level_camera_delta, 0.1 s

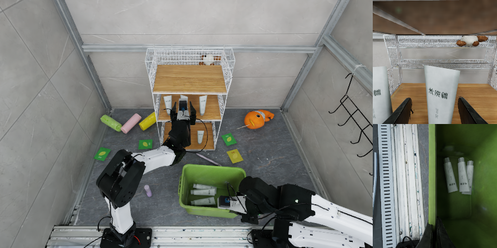R 165 723 198, -50 86 11, 9 -8 99, 3. L -16 572 597, -2 -17 99, 100 1 2, 59. Camera 883, 0 76 65, 100 0 0

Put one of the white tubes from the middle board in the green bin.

R500500500500500500497 L506505501498504500501
